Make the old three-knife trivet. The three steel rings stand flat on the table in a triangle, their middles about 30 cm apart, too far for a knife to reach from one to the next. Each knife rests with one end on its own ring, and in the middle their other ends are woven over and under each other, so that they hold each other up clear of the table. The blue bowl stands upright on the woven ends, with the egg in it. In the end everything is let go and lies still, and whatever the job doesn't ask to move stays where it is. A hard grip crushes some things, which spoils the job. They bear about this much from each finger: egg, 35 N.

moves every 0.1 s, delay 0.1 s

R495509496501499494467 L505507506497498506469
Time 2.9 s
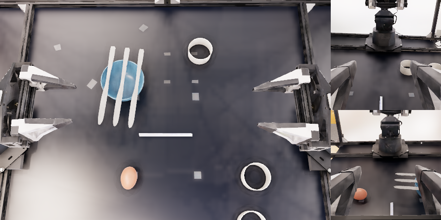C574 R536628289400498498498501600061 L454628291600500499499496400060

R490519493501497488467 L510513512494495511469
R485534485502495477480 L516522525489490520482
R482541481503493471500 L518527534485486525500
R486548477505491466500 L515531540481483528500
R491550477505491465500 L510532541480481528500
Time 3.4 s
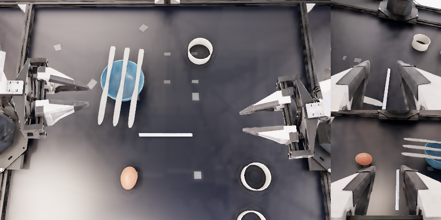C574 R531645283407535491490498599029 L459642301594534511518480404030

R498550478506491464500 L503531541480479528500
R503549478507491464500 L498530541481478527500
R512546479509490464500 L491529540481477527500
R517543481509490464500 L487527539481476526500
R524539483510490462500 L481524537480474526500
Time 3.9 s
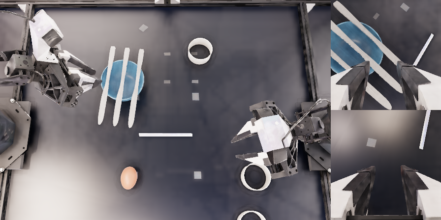C574 R535670274444582487473497596029 L456660319562576521562469428030

R527535486511489462500 L477521535480473526500
R528526488511489465500 L472517532481472526500
R528519491510491469500 L469514530481471525500
R521510494508493478500 L470509525483474522500
R515504496506495484500 L471506521485476520500
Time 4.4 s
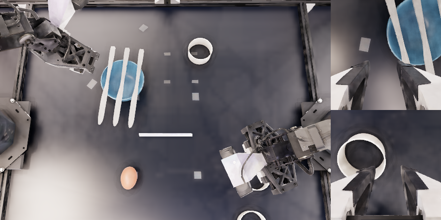C574 R548683270496600497459501591029 L442671331517598510595487471030

R506499498503497493500 L480500515489482514500
R500496498 L485497511492487511500
R497494499 L493494506497493505500
R496493499 L498493504500497501500
R497494499 L501493503
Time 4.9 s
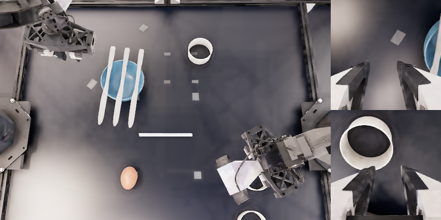C574 R550684269504600500457502590029 L435673335499600499599501490030

R497494499 L502492503
R497495498 L502492503
R498495499 L502492503
R499497499 L502493502
L501495502
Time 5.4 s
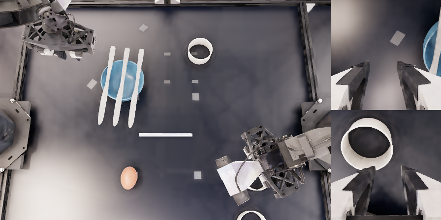C574 R549683269503600500457501590029 L436672335499600500600501490030

L500497501
L500498501
hold
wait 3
R502512503501500498500
R504524507501500496500
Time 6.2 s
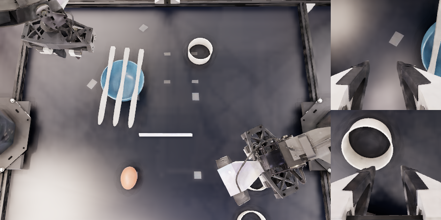C574 R549683269502600500457501590029 L436671336500600500600500491030

R503530506501500497500
R503531505
R502526504500501499500
R502523504
R501517503500501501500
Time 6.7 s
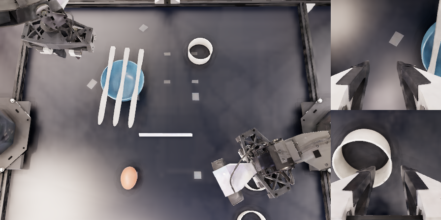C574 R548692269503600500456501590029 L436671336500600500600500491030

R500514503
R502510503
R504508504
R505506504
R505505504
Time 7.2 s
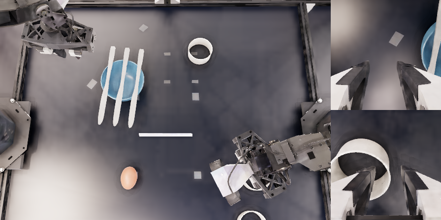C574 R547695269500600499455501590029 L436671336500600500600500491030

R506505504
R506505504
R504504503
R502503502
R502502502
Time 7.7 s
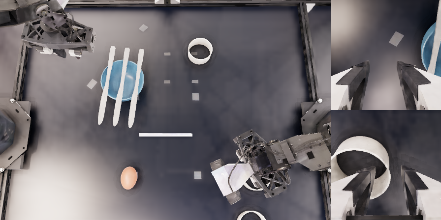C574 R548696269502600500456501590029 L436671336500600500600500491030

hold
hold
hold
hold
R499499500499500501472
R500500500499500501472
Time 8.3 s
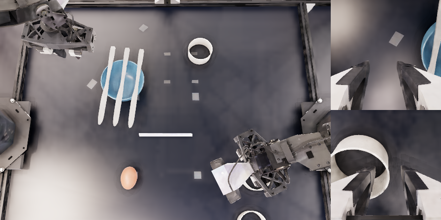C574 R548697270502600500456501590022 L436671336500600500600500491030

R500499500500500501485
hold
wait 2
R497493498499499502498
R493487497499499504498
R499476505499500503498
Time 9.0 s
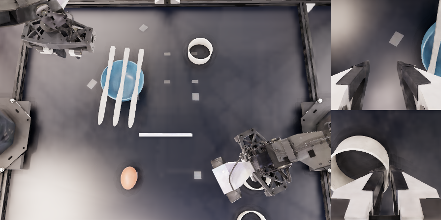C574 R548695270500600499457501590003 L436671336500600500600500491030

R505468512
R518473534500500501498
R531482553501500499498
R537497562501501496498
R536506560501502495498
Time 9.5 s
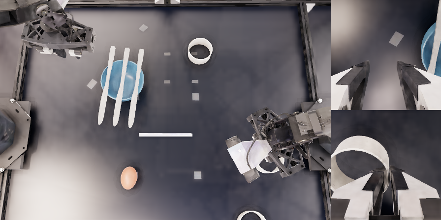C574 R557686286499600499455500589003 L436671336500600500600500491030

R529515548500502495498
R523519536499501495498
R512521521499500497498
R505523511
R498519505500500501498
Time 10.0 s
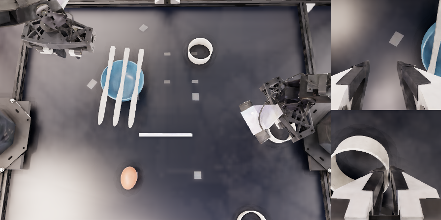C574 R565693300503600498456503590003 L436671336500600500600500491030

R494514503501500502498
R496508502
R499505501
R501504500
R502503499
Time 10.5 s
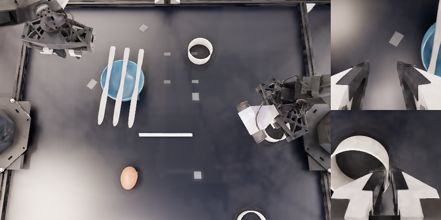C574 R563696301500600500456500590003 L436671336500600500600500491030

R502503499
R501502499
R501502500
hold
hold
hold
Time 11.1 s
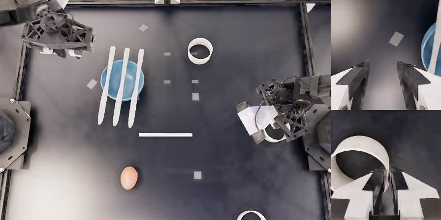C574 R564696301501600499456501590003 L436671336500600500600500491030

hold
R500500500499500500526
R500500500500500501526
R499499500500500501518
hold
hold
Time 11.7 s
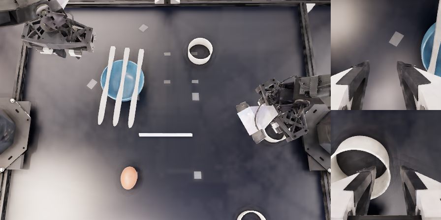C574 R563696301501600499456501590027 L436671336500600500600500491030

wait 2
R493481502501500504500
R485463503502500507500
R480457481501497505500
R480460457499494500500
R480476436498490496500
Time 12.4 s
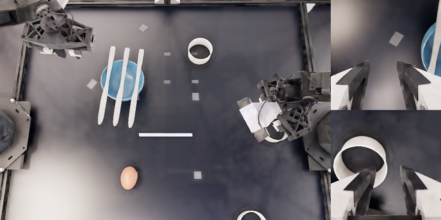C574 R560686298497600500456499590027 L436671336500600500600500491030

R479488428499489496500
R475496425500489497500
R471498424500489500500
R469498423499489501500
R469497422499489502500
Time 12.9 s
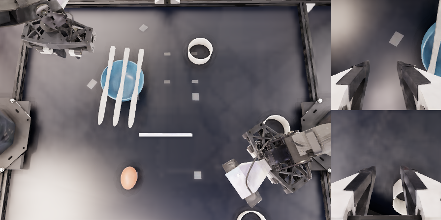C574 R549683264502600500441501581027 L436671336500600500600500491030

R473496430499491502500
R479496437499492502500
R487496455499494501500
R493496469500496501500
R496496483
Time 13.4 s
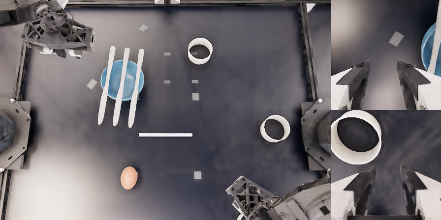C574 R542683242502600500433501574027 L436671336500600500600500491030

R497495491
R497495495
R497495496
R496495496
R496495496
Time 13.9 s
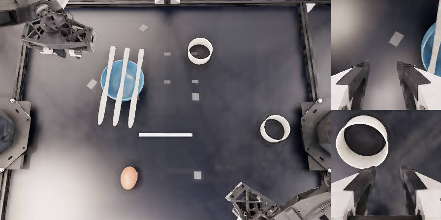C574 R542683240502600501432501574027 L436671336500600500600500491030

R497497497
R499498498
R499498498
hold
hold
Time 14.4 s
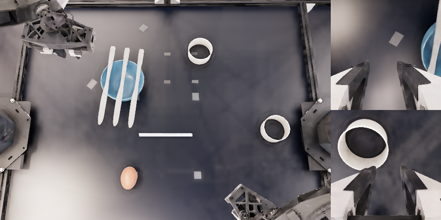C574 R541682239501600500432501574027 L436671336500600500600500491030

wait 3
R503513502501499498500
R506526504502500496500
R506533504502500497500
R504533503
R502527502500499500500
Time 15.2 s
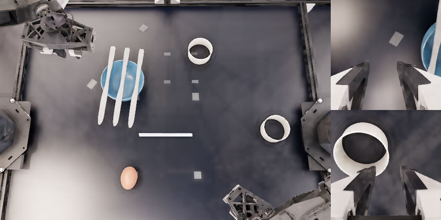C574 R542690239502600501432501574027 L436671336500600500600500491030

R502523501
R501517501499500500500
R501514500499500501500
R502510502
R503507503
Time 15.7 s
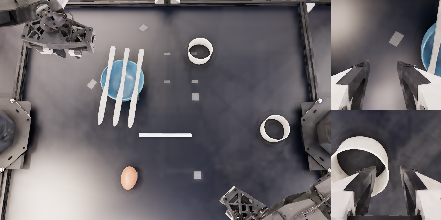C574 R540695238500600499432501574027 L436671336500600500600500491030

R504505503
R504505504
R504505504
R505505504
R503504503
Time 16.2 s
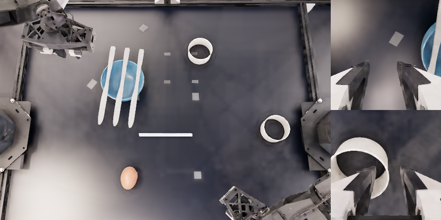C574 R541696239500600499432501574027 L436671336500600500600500491030

R501503502
hold
hold
hold
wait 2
R500500500500500500473
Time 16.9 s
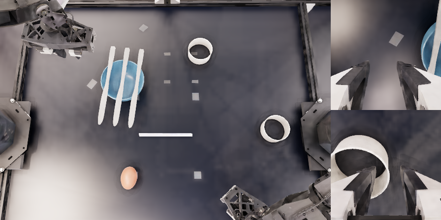C574 R541697239501600499432501574027 L436671336500600500600500491030

R500500500500500500473
R500500500500500499486
hold
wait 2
R497494498499499501497
R494487496498500503497
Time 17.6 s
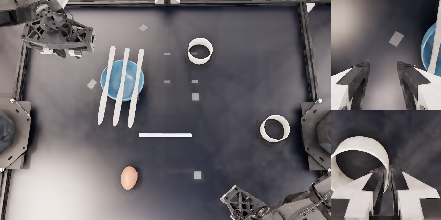C574 R542697239501600500432501573003 L436671336500600500600500491030

R487476499498500503497
R480465503498500504497
R463467521499501503497
R451474536
R442483547
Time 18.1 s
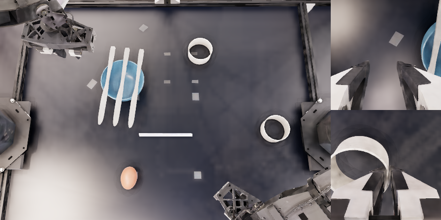C574 R532688245500600499431501572003 L436671336500600500600500491030

R440491550500502501497
R439495549
R439495549
R440496549500501502497
R440496550500502503497
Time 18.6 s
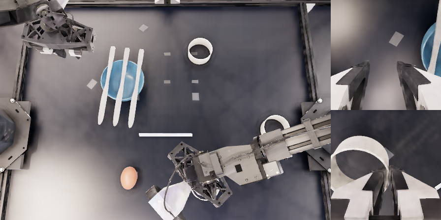C574 R507688267501600499431501572003 L436671336500600500600500491030

R447498547500502502497
R453501545501501501497
R467506536
R476508527500500500497
R486510517
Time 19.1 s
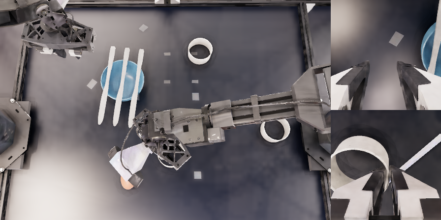C574 R490693284503600500432502573003 L436671336500600500600500491030

R492510509500500500498
R492505504500501502498
R491501501500500504498
R493500501500500504497
R495499501
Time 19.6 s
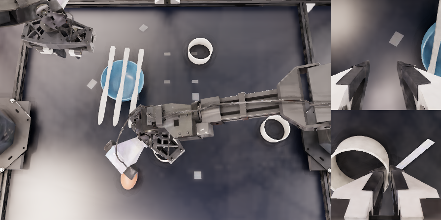C574 R488697286502600500432502573003 L436671336500600500600500491030

R498499501
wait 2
R498499501
hold
R499499501500500501527
R499500501500500500527
R499498501500500501519
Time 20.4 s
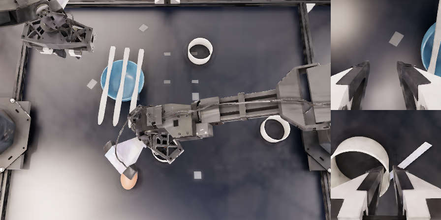C574 R488698286502600500432502573026 L436671336500600500600500491030

R499496501
R498495501
R499494501
R499495500
R494475500499500503500
R487454500499500507500
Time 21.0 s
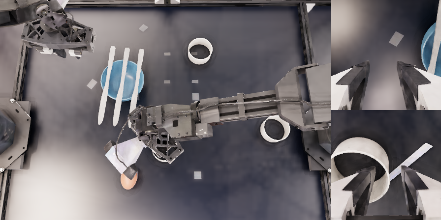C574 R488697286502600500431502573029 L436671336500600500600500491030

R486440514501496507500
R489437527502491505500
R492454548503485502500
R492472563504481502500
R489487571505479503500
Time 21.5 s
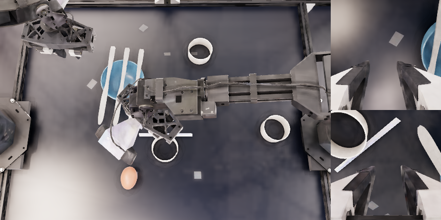C574 R484678297497600501421497561029 L436671336500600500600500491030

R487496573504479504500
R484502571504478505500
R482503571503478506500
R483502565502480506500
R486502558501481505500
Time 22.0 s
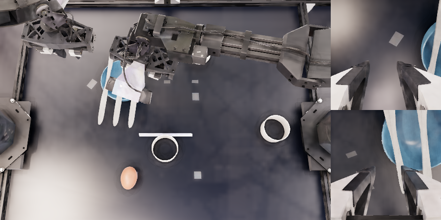C574 R479676329489599504405488527029 L436671336500600500600500491030

R492502541500486503500
R496501526499490502500
R498502511499495501500
R497501501
R496501497
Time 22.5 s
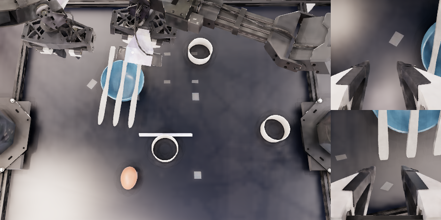C574 R477676345484599502402484510029 L436671336500600500600500491030

R496502496
R496502497
R497501497
R498501498
R499501498
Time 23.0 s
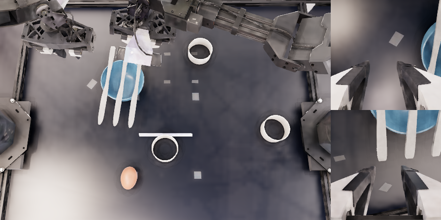C574 R477676345484599501402484510029 L436671336500600500600500491030

R499500498
R499500498
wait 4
R507515498499501498500
R513530496498501496500
R509532498499501498500
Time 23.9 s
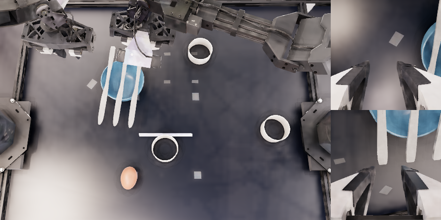C574 R478681344486599500402486510029 L436671336500600500600500491030

R502524502500501501500
R496516504
R494513504501501502500
R497508503
R498503504
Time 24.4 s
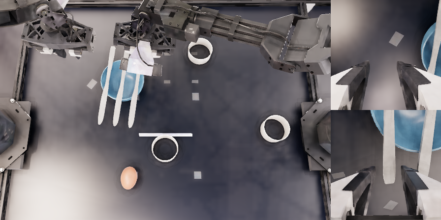C574 R477688344484599501402484510029 L436671336500600500600500491030

R501502502
R502502502
R501502501
R501502501
R502502501
R502501502
R502501501
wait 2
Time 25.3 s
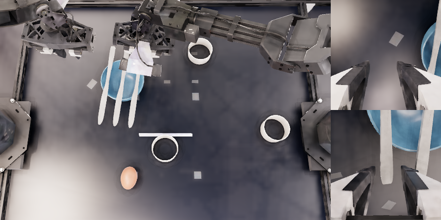C574 R476688344483599501402483511029 L436671336500600500600500491030

hold
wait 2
R500499500500500500471
R500499500500500500471
R500499500500500500485
R500499500500500500487
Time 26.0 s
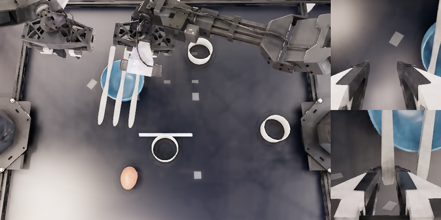C574 R477689344484599501402483511014 L436671336500600500600500491030

R500499500500500500487
R500499500500500500487
R499493499
R500486500
R510476494499503500490
R521468489499507499490
R538469479499515499490 L508503505499500498500
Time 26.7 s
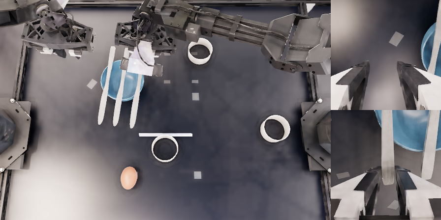C574 R479686343486599500402486514014 L436671336500600500600500491030

R551477472499521498490 L515507511498501497500
R552488467499524500490 L530510521498500491500
R549494467500525501490 L542510527499500486500
R546497469501525502490 L544509527499499484500
R544498470501525503490 L541506524500499484500
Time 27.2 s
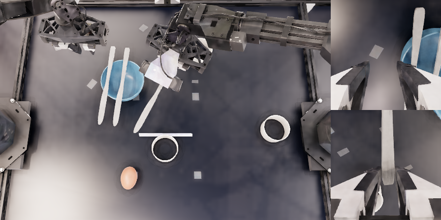C574 R503679331489599504416489553014 L448676342512599497599487490030

R545500471501524503490 L532502518500499487500
R545500472500525503490 L524498514500499489500
R545500472500525502490 L515495509501499493500
R545501471500525502490 L508496505501499496500
R545502471500524502490 L504496503
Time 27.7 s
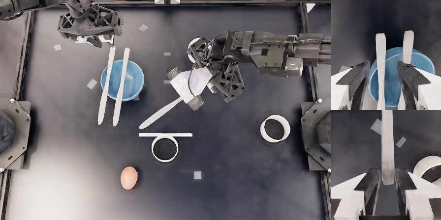C574 R523678319489599510447485584014 L456678347525597496596475491030

R545503472500524502490 L504496503
R545503472500524501490 L503497503
R545504472500524501490 L503496503
R546505472499524500490 L502497503
R548507472499524500490 L501498502
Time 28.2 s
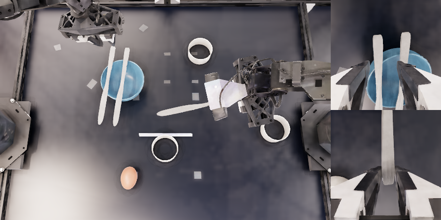C574 R543677307490598515487484598014 L457677347526597497596474491030

R548512473499524498490 L501498501
R547516474500522497490
R540521479501518495490
R533524484501514495490
R521526490501508495490
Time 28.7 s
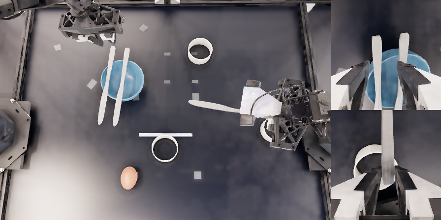C574 R562682297497599517522484596014 L457677347526597497596474491030

R512525494501504496490
R502521497501501499490
R497517499501500501490
R497512499
R500509500
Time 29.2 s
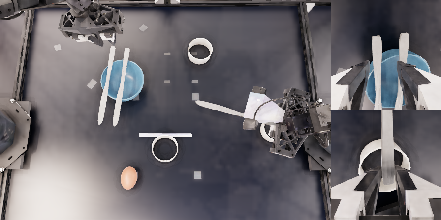C574 R563688295495598517528485595014 L457677347526597497596474491030

R501506500501498497490
R502506500501498497490
R502506500501498497490
R502506501501498497490
R502504500
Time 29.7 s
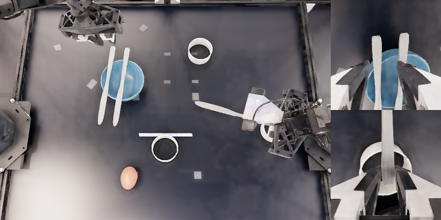C574 R563689295497598518527484595014 L457677347526596497596474491030

R501502500
hold
hold
hold
hold
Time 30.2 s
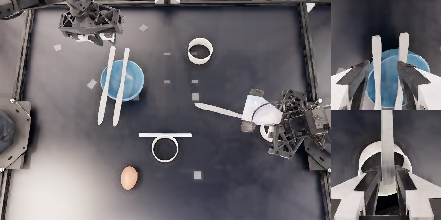C574 R563689295498598518526483595014 L457677347526596497596474491030

hold
R501504500500501499490 L497512496499501501500
R503508500 L493525491498501503500
R502509500 L494532491498501503500
R500507500 L497533493498501502500
R498504500 L500528496
R498502500499501501490 L500524496
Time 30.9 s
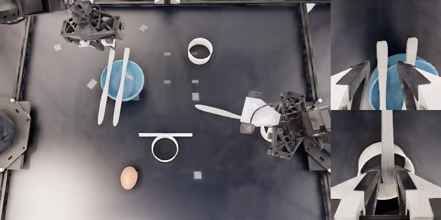C574 R564692295499598518525483595014 L457684347526596497596473491030

L501520497499501501500
L503517499500500500500
L502513498
L499512495
L497510494
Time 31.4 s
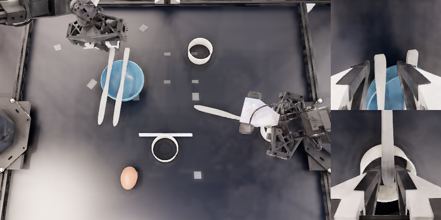C574 R563692295498598517525484595014 L459687349528596499596472491030

L498509493
L497509494498501502500
L497509493498501502500
L498507495
L499504497
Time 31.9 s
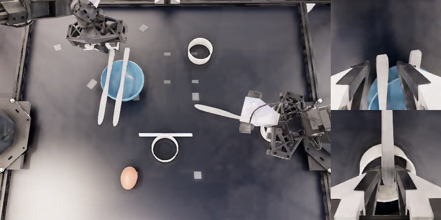C574 R563692295498599517526484595014 L458689348527596497596473491030

L500503498
hold
hold
hold
hold
L500499500500500500470
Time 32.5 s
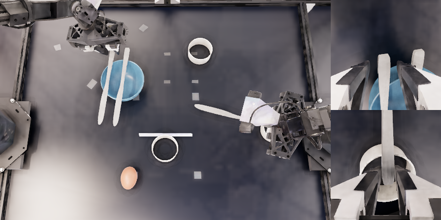C574 R563692295498599517526484595014 L458690347527596497596473491030

L500500500500500500470
L500500500500500500484
L499500500500500500487
L500500500500500500487
L500500500500500500487
L502493502501500499490
L505486505502500498490
L515477506502499497490
